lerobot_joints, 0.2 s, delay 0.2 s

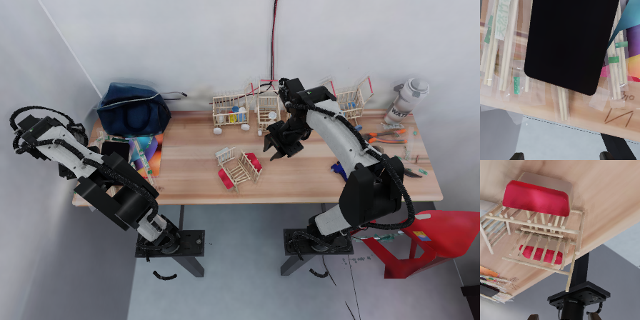R joints 19 83 73 -75 -25 73, 220 -78 169, -7 42 -90, -80 -56 -20, 30. L joints 54 84 73 -70 7 38, 183 444 149, 18 4 -98, 26 -97 1, 47. Camera -193 18 894, 48 -1 -88, -1 -100 0
{"right_j1.pos": 19.2, "right_j2.pos": 83.0, "right_j3.pos": 73.2, "right_j4.pos": -75.5, "right_j5.pos": -24.8, "right_j6.pos": 73.0, "right_grip.pos": 32, "left_j1.pos": 53.6, "left_j2.pos": 84.3, "left_j3.pos": 72.7, "left_j4.pos": -70.0, "left_j5.pos": 7.1, "left_j6.pos": 38.2, "left_grip.pos": 50}

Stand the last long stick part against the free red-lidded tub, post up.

{"right_j1.pos": 19.2, "right_j2.pos": 81.7, "right_j3.pos": 73.4, "right_j4.pos": -74.6, "right_j5.pos": -23.9, "right_j6.pos": 74.0, "right_grip.pos": 33, "left_j1.pos": 53.6, "left_j2.pos": 84.3, "left_j3.pos": 72.7, "left_j4.pos": -70.0, "left_j5.pos": 7.1, "left_j6.pos": 38.2, "left_grip.pos": 51}
